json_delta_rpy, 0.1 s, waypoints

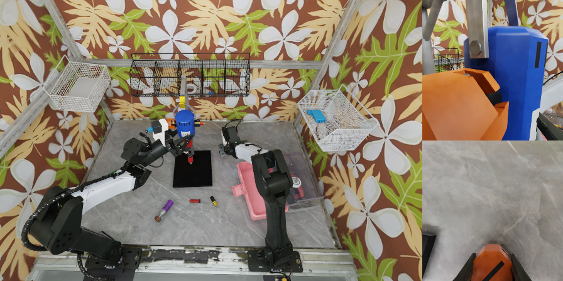R 510 -134 30, 58 16 -80, 26 -97 0, 36. L 349 29 352, 49 -82 29, -85 -52 -1, 62. Camera -127 -66 871, 64 1 -77, 2 -100 0

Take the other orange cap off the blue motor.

{"right": {"position": {"x": -7.7, "y": -1.6, "z": -16.9}, "rotation": {"roll": -0.6, "pitch": 2.0, "yaw": -0.1}, "grip": 0.26}, "left": {"position": {"x": 1.9, "y": 2.0, "z": 0.2}, "rotation": {"roll": 0.0, "pitch": -0.1, "yaw": 0.2}, "grip": 0.53}}
